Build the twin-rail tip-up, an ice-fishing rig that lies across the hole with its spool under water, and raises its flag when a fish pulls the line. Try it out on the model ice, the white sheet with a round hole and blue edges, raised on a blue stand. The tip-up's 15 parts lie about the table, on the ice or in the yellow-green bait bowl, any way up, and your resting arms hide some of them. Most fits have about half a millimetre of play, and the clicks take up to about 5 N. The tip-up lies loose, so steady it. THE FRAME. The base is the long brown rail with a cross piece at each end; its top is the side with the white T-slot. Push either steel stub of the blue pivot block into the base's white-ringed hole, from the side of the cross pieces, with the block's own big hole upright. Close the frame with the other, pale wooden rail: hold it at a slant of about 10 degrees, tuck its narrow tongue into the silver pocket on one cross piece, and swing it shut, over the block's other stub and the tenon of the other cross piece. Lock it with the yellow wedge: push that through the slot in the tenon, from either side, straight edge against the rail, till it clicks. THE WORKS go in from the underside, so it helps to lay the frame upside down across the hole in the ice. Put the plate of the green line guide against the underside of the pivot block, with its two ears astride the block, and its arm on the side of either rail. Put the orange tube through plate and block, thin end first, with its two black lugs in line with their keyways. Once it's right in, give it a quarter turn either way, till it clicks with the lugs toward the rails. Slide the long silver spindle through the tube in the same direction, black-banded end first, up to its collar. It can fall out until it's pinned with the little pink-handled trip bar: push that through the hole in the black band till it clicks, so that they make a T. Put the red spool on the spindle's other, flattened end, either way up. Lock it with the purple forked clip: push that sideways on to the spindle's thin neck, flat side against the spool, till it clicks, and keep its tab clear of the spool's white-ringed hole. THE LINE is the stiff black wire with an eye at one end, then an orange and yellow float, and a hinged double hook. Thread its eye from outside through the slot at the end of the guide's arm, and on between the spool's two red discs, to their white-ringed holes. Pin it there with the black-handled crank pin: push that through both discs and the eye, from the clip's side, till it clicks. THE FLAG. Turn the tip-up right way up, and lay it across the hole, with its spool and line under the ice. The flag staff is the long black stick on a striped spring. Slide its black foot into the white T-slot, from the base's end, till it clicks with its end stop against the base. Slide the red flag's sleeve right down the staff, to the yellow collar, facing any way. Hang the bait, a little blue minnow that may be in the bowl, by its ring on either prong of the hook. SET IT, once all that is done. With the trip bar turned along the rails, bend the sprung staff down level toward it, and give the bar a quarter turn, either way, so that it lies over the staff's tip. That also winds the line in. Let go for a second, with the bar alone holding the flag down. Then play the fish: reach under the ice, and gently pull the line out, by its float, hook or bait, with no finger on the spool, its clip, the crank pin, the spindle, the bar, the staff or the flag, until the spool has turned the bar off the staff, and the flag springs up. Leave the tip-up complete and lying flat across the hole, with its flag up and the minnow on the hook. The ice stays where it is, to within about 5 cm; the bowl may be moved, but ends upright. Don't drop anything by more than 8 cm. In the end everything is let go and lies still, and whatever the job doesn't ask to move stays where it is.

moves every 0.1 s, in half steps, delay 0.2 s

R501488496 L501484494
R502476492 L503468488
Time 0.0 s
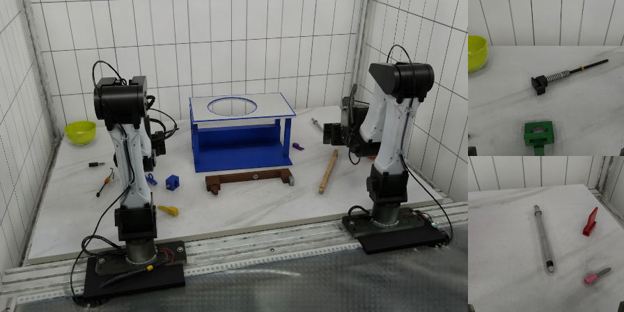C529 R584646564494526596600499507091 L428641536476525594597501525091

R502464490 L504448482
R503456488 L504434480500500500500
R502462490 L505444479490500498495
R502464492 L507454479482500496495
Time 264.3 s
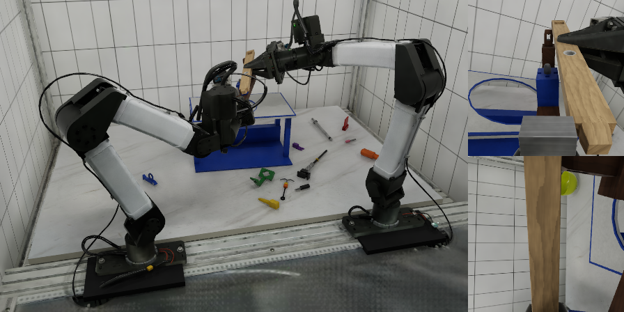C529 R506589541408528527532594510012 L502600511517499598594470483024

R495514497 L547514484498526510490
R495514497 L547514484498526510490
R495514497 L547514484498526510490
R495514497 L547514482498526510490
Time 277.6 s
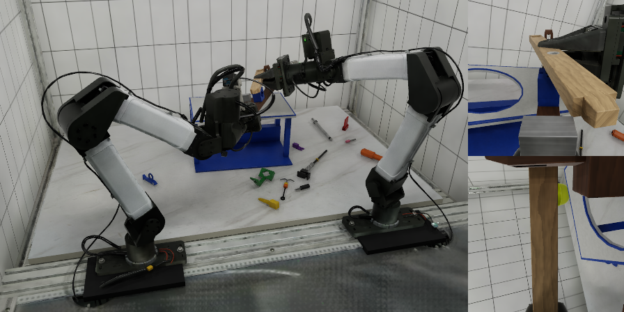C529 R514596539411527537523596487012 L510603508531501595592475470024

R516566493480506481490 L477424503519490469490
R516566493482506482490 L477424503519490469490
R514554493487504483490 L481440504515492477490
R513544495491504486490 L485450503513492480490
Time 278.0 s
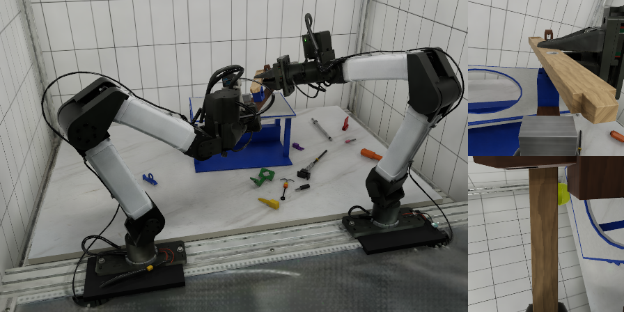C529 R514596539411526537522596486012 L510603508531501595592474470024

R513542495493504486490 L485454503512492482490
R511534496495504487490 L487460503509494486490
R511528496496502489490 L489468504507494487490
R509524496498502489490 L491474504506496491490
R509520498500502490490 L491476502504496491490
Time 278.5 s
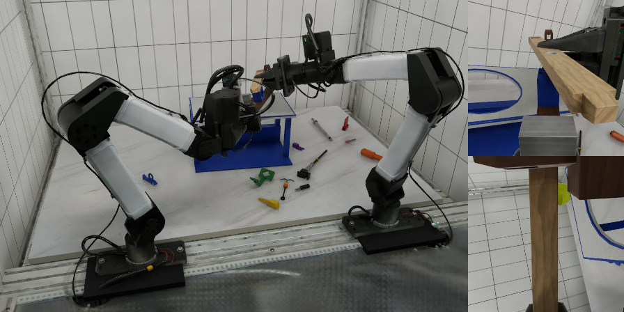C529 R514596539411526537522597486012 L510603508531501595592474470024

R507514495502502490490 L493482503503496495490
R507510497504502493490 L495488503501498496490
R507504497505502495490 L495494503500498498490
R507506497503502495490 L495494503
R507506497503502495490 L496492501
R507504497503502495490 L495492503
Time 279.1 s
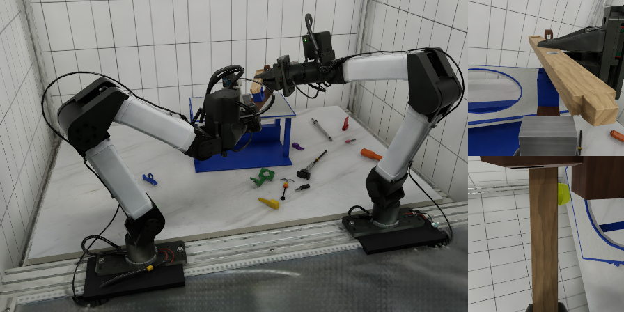C529 R514596539411526537523597487012 L510603508531501595592474470024

R507504497503502495490 L496492501
R507504497503502495490 L495492503
R507504497503502495490 L495492503
R507504497503502495490 L496492501
R507504497503502495490 L495492503
R507504497503502495490 L495492503
R507504497 L496492501
R505504497 L496492501
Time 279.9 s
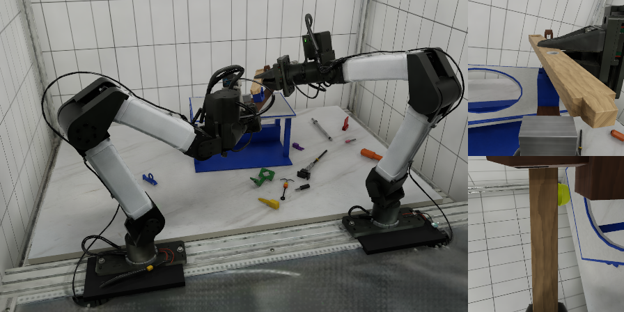C529 R514596539411526538523597489012 L510603508531501595592475470024

R505506497 L495490503
R502506498 L495492503
R502506498 L493490503
R500506498 L493490503
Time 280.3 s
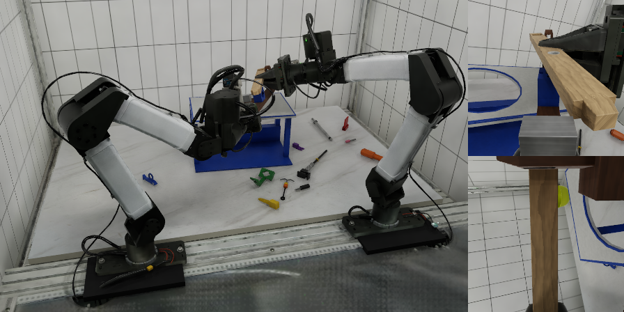C529 R515596539411526538524596490012 L510604508532501595592475470024

R500504498 L493490503
R500504498 L493490503
R500504498 L493490503
R500504498 L493490503
R500504498 L493490503
R500504498 L493490503
R502504500 L495490503
R502504500 L495492503
R502506500 L495492503
R502506500 L495492503
R502512498493490494490 L491476504506494491490
R504518499490478490490 L487458505510492484490
R505530497484480488490 L483442504515490479490
R503546495478484487490 L476426505519488471490
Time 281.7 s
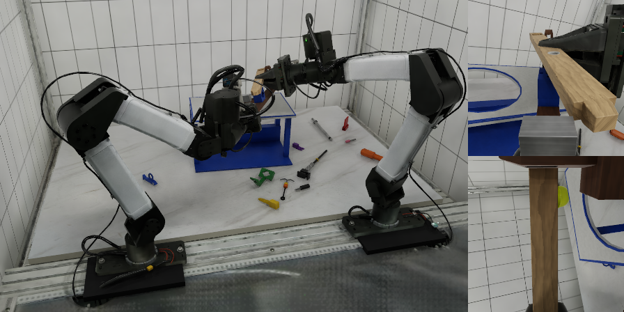C529 R515596539411527537526596490012 L510604508532502595592475469024

R506562493472494486490 L474414505522488466490
R508576494467498484490 L470400504527486461490
R510578494467498484490 L470402504527486461490
R510578494466500486490 L470402504525486461490
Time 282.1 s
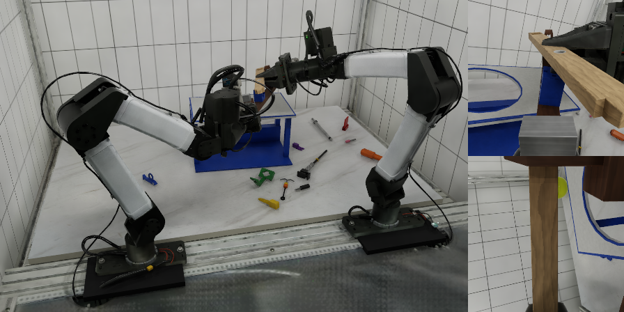C529 R515595538410528533526596490012 L510603508532501595592474470024

R510580494466500486490 L470404504525486461490
R510584494464500486490 L470404504525486461490
R510584494466500486490 L470406506525486461490
R510584494469500485490 L470406504525486461490
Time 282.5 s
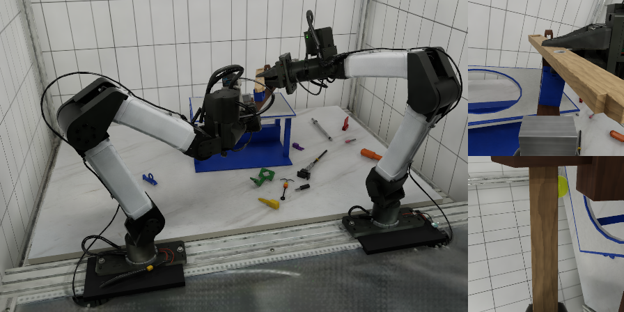C529 R515595538410528532525596487012 L510603508532501595592474470024

R507568497476498486490 L476424505519488469490
R504556499484496488490 L481440504516490475490
R504554499484496488490 L483444504515492477490
R502546498488496491490 L485454505512492482490
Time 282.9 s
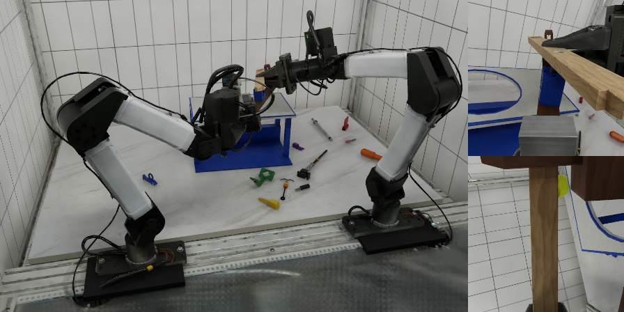C529 R515595538409527532524596486012 L510603508531501595592474470024

R502540498490496492490 L489462504509494486490
R500534500494494492490 L491470504507494487490
R500530500495494495490 L491474504507496489490
R500524500495494495490 L493480505504496493490
R500520500497494497490 L495486503503496495490
R498514502498494498490 L495490503501498496490
R498510502500494500490 L497496503500498500490
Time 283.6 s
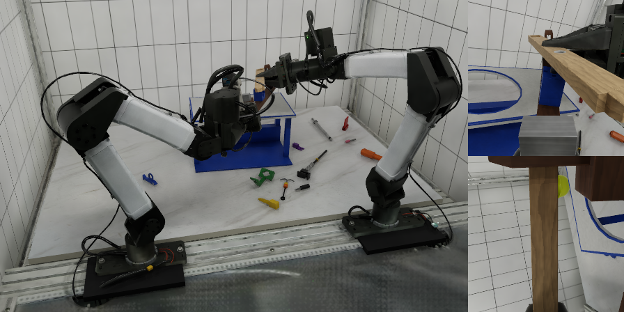C529 R515595538409527532525596488012 L510603508531501595592474470024

R498510502 L497496503
R498510502 L497496503
R498510502 L497494503
R498508502 L497492503
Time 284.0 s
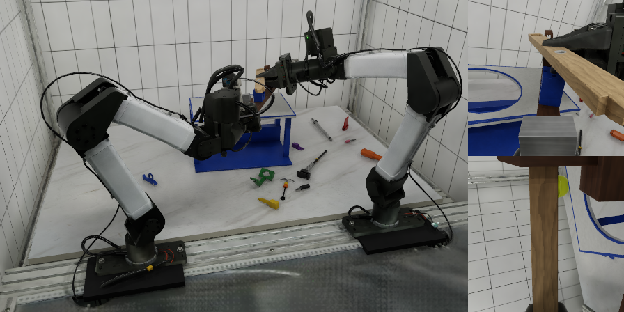C529 R515596538409528532525596489012 L510603508531502595592475470024

R498508502 L497492503
R498506502 L497492503
R496506501 L497492503
R496506501 L497492503
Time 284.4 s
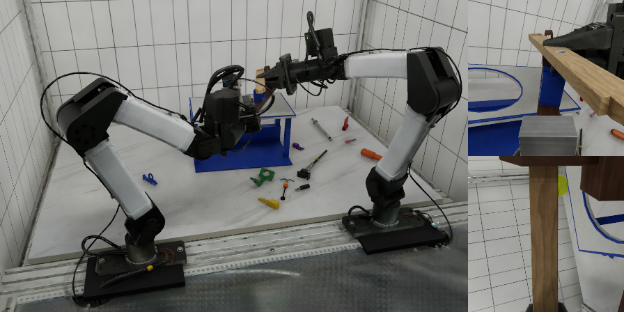C529 R515596538409528531525596489012 L510604508531502595592475470024

R498506502 L497492503
R496506501 L497492503
R496506501 L497492503
R496506501 L497492503
R498506502 L498492502
R498506502 L498492502
R498506502 L500492502
R498506502 L500492502
R496506501 L500492502
R498506502 L500492502
R498506502 L500492502
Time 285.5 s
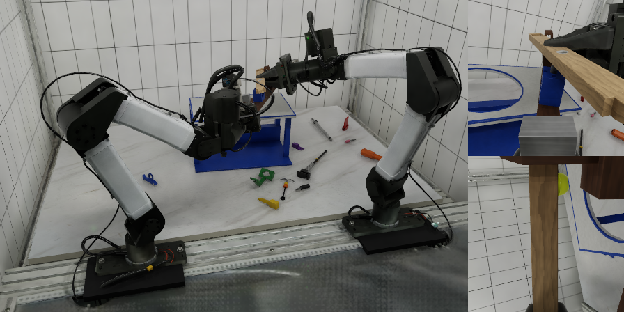C529 R515596538409527530525596489012 L509604508531502595592475470024

R500506500 L500492500
R500508500 L500492500
R500508500 L500494500
R500510500 L500494500
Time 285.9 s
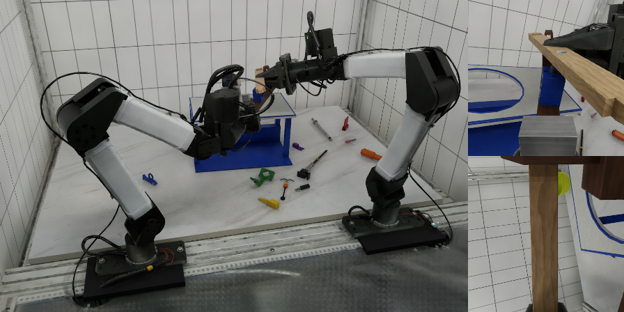C529 R515595538408526530524596490012 L509603508531502595592475471024

R500510500 L500494500
R500510500 L500494500
R500522498492496492490 L494470501509496488490
R503536497487494485490 L487444501515494477490
R508556494480496481490 L479422501522490468490
R512576490470500477490 L471398502528488457490
R519598488461504475490 L463382500534484450490
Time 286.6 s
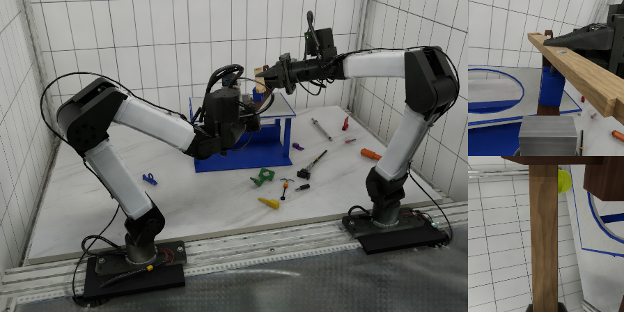C529 R514595538408526528525596490012 L509603508531501595592474471024

R523616487451508471490 L455364498537482443490
R522618486449508472490 L455366498537482443490
R522620484451508473490 L454368496535484444490
R520622482451506473490 L454374496533484446490
